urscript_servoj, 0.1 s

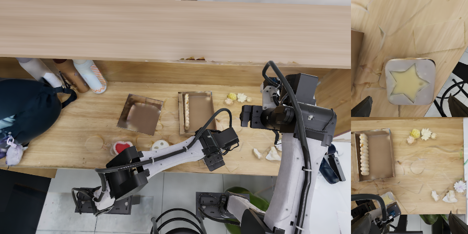R joints -13 78 98 -85 -5 -11, 274 -293 305, 43 -1 -90, -2 -100 0, 92. L joints -64 122 100 -53 0 0, 205 -181 80, 12 -23 -97, -90 -44 -1, 92. Camera 20 -33 852, 41 1 -91, 3 -100 1
servoj([-0.2350, 1.3694, 1.7111, -1.4837, -0.0861, -0.1840]) # right
rq_move(0) # right
servoj([-1.1207, 2.1308, 1.7448, -0.9310, 0.0017, -0.0045]) # left
rq_move(0) # left

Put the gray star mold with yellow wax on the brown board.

servoj([-1.1193, 2.1323, 1.7482, -0.9257, 0.0066, -0.0047]) # left
